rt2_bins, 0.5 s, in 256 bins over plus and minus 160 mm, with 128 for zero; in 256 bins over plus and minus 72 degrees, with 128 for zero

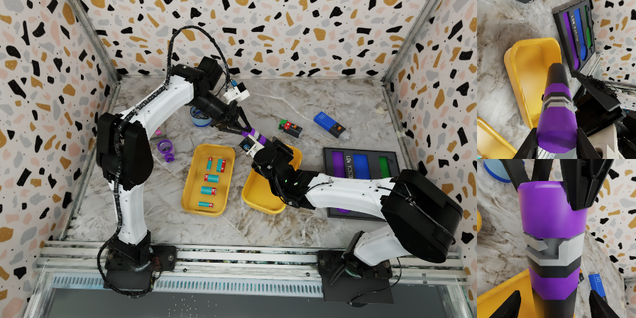R 310 -61 140, 89 13 -43, 41 -64 65, 66. L 337 10 193, -20 -75 -63, -33 -55 77, 35. Camera -136 0 842, 50 3 -87, 3 -100 -2

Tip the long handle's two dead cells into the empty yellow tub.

0 128 128 128 128 128 128 75 128 128 128 128 128 128 198
